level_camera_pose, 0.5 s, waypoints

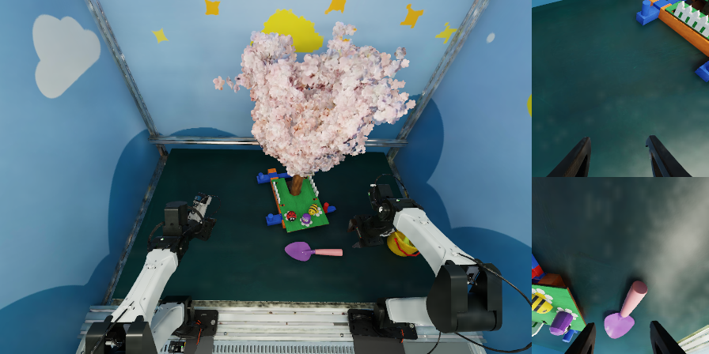R 314 773 369, -26 96 12, 18 17 -97, 48. L -198 747 425, 27 64 71, 93 0 -36, 47. Camera 870, 1 77 64, 100 -1 0
R579693342474596512518517403048 L450687356527564571593500464047

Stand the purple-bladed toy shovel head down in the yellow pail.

R571698340461592502504504400049 L451687356527564571594500465047
